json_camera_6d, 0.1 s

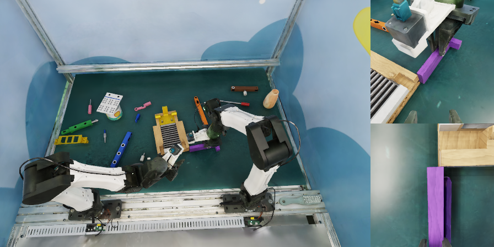R 91 93 1005, -28 56 78, -22 -83 51, 12. L -24 141 895, 62 -29 73, 70 63 -34, 29. Camera 946, 0 -54 -84
{"right": {"position": [0.091, 0.093, 1.005], "rotation": [-0.935, 0.024, -0.355, -0.217, -0.831, 0.513], "gripper": 0.012}, "left": {"position": [-0.024, 0.141, 0.895], "rotation": [0.360, -0.720, -0.593, 0.696, 0.631, -0.344], "gripper": 0.029}}

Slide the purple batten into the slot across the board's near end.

{"right": {"position": [0.093, 0.095, 1.010], "rotation": [-0.937, 0.049, -0.346, -0.231, -0.829, 0.510], "gripper": 0.000}, "left": {"position": [-0.030, 0.148, 0.901], "rotation": [0.323, -0.775, -0.543, 0.739, 0.565, -0.367], "gripper": 0.028}}
